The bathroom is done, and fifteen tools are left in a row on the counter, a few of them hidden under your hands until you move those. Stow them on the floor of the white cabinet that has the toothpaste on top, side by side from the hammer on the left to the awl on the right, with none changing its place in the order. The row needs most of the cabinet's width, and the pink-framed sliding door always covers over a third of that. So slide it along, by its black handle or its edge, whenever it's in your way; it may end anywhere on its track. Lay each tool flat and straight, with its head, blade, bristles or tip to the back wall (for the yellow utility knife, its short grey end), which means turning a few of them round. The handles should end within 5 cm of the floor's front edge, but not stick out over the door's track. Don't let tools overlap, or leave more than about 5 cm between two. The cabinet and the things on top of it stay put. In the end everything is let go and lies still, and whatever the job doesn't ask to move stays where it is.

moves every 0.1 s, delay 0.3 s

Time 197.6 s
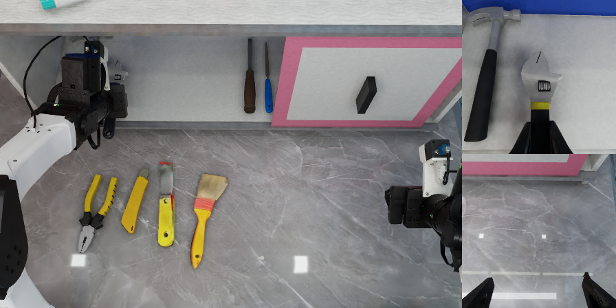C565 R584692317500582557600500500092 L435696379502573568600497500020

L494513527497496504490
L492514516496496504490
L492519512496497504490
L492521510496497504490
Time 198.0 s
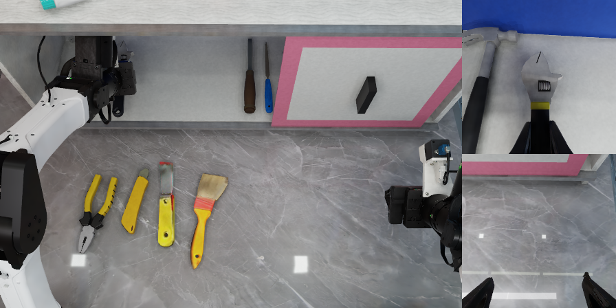C565 R584692317500582557600500500092 L438696392500572569600496504020

L492520510497497503490
L492521508498497503490
L492520505498497503490
L492518505499497503490
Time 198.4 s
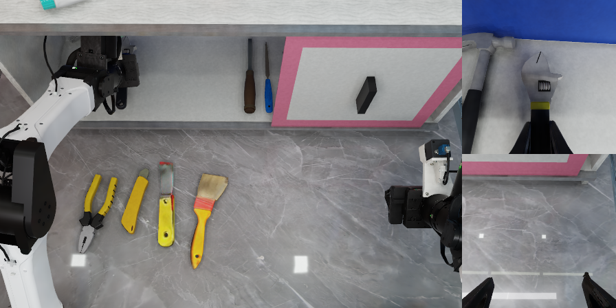C565 R584692317500582557600500500092 L438698396500573568600497504020

L492516506499497503490
L492515507500497503490
L492514507501497503490
L492514507501497503490
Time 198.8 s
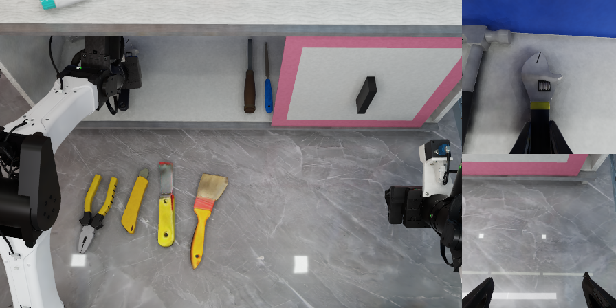C565 R584692317500582557600500500092 L438703397500575566600497504020

L492512506501497503490
L492511505501497503490
L492509504501497503490
L492507504501497503490
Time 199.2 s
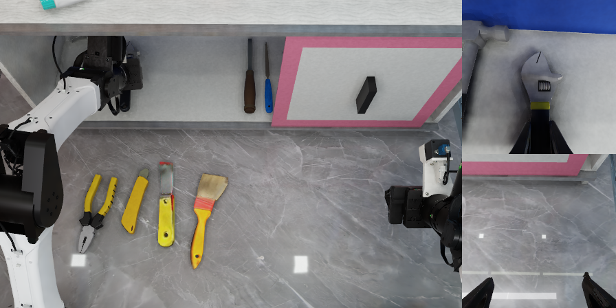C565 R584692317500582557600500500093 L438705398500575566600497504020

L492508503501497503490
L492508503500497503490
L492508502500498503490
L494507501
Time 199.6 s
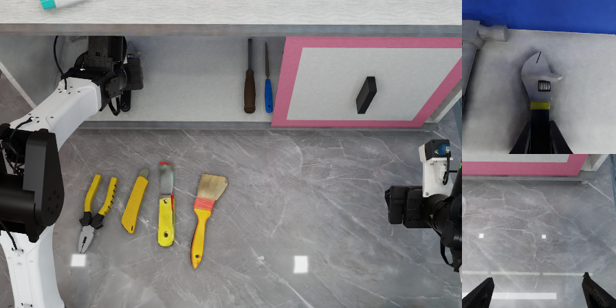C565 R584692317500582557600500500093 L438705398499575567600497504020

L495503500
L497501499
L497501499
L498502499
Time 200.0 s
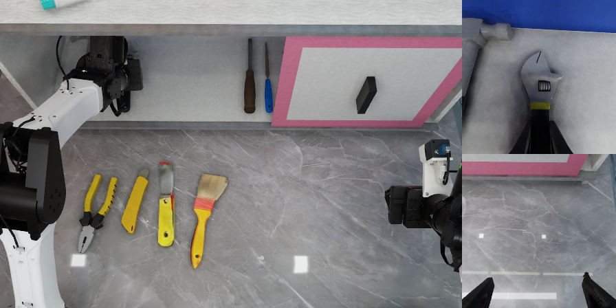C565 R584692317500582557600500500093 L437707399497574567600499506020

hold
hold
L501501499
L501501499
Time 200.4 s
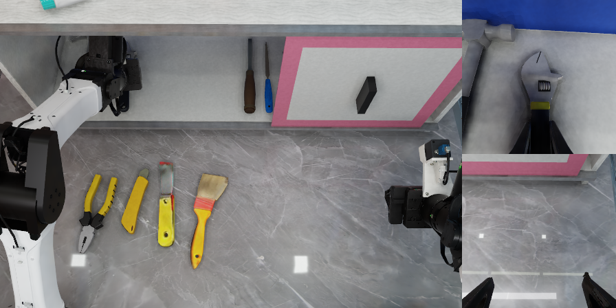C565 R584692317500582557600500500093 L436707399496574567600500507020

L501501499
L501501499
L501501499
L501501499
L501501499
L501501499499500499516
L501501499499500499516
L501501499499500500513
L501503498
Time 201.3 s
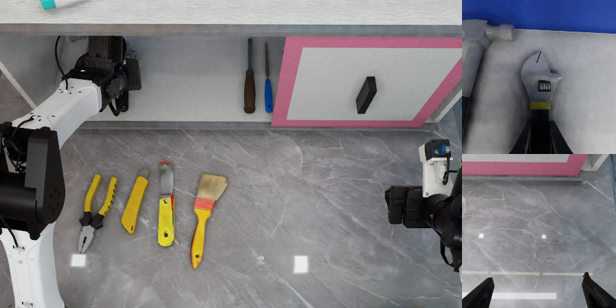C565 R584692317500582557600500500093 L436707399496574567600500506022

L500503497
L500503497
L501492498500500499500
L501481499503500499500
L501467494506500499500
L501453490509500498500
L501454475508500498500
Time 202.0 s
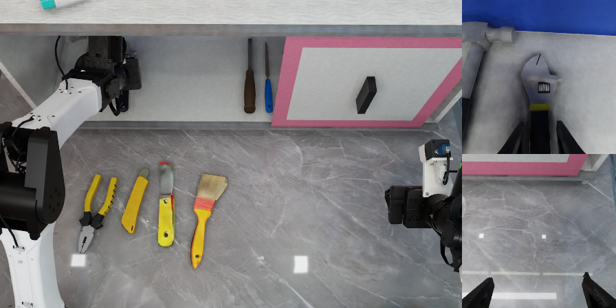C565 R584692317500582557600500500093 L436707400496574567600500506035

L501461465507500498500
L501475470505500499500
L501487467504500499500
L501492464503500499500
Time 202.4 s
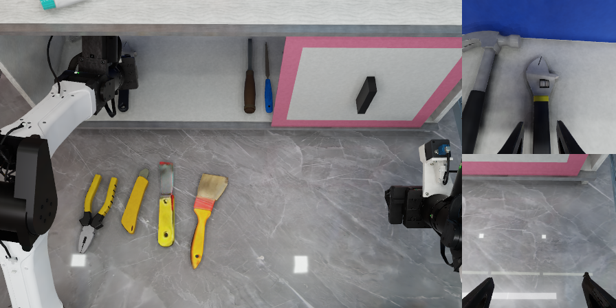C565 R584692317500582557600500500093 L436699395496571570600499506035

L502493469
L501487470504499499500
L501485469506499499500
L498492459503499499500
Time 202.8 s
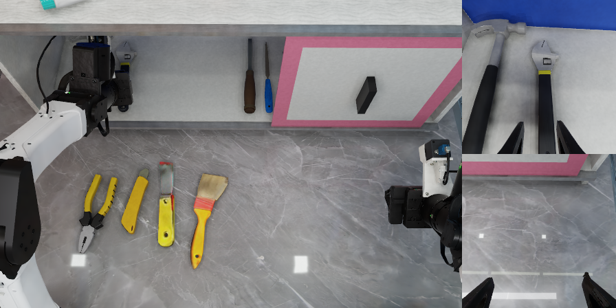C565 R584692317500582557600500500093 L435698384497571570600499506035

L497494457501499499500
L497495461494501500510
L497498461487503501510
L496504458481505501514
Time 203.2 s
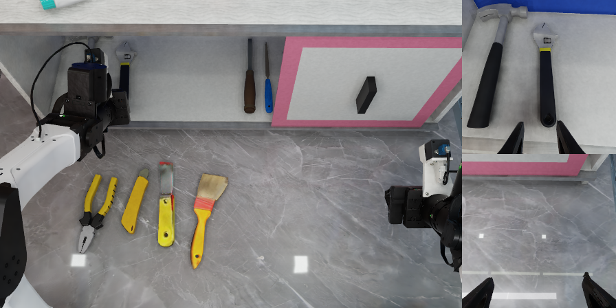C565 R584692317500582557600500500093 L434697371497571570600499505035

L497510452476507501508
L495511449475509501512
L494510448475509501508
L494511446475509501513
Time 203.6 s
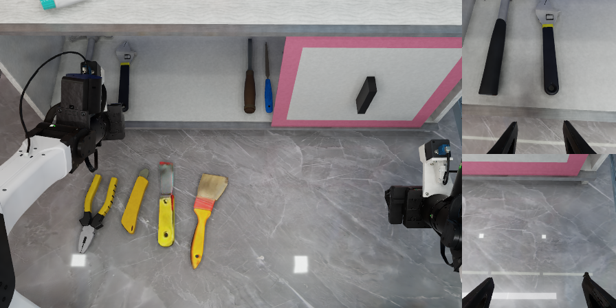C565 R584692317500582557600500500093 L433697362498579562600501503050

L495511445475509501508
L495510445475509501512
L494509445475509501508
L495508450475509501513
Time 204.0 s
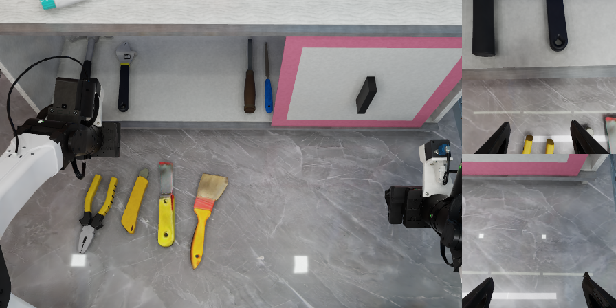C565 R584692317500582557600500500093 L431702348499592539600503495068

L495508453474509501508
L497512459477507501508
L497519461479506500500
L497525464484504500500
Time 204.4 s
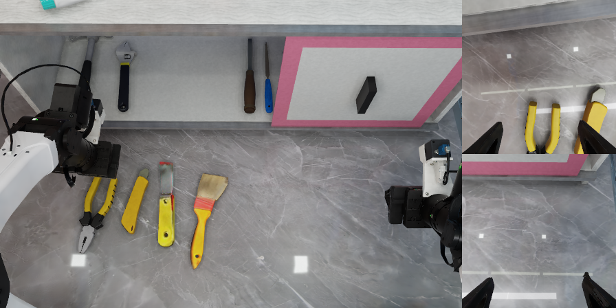C565 R584692317500582557600500500093 L429705337499598521599504488081

L498525468488503499500
L499522472491501499500
L500520480493501499500
L500517486495500498500
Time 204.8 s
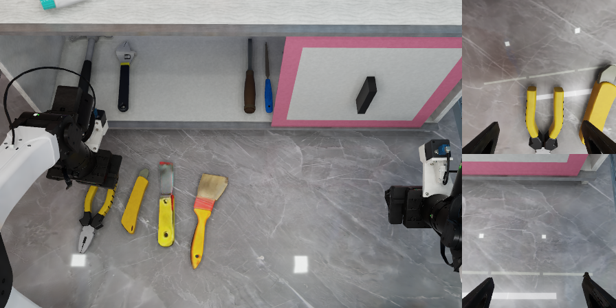C565 R584692317500582557600500500093 L428708331498600508598503483086

L500517487495500498500
L500517485495500498500
L501517485495501499500
L501516485495501499500
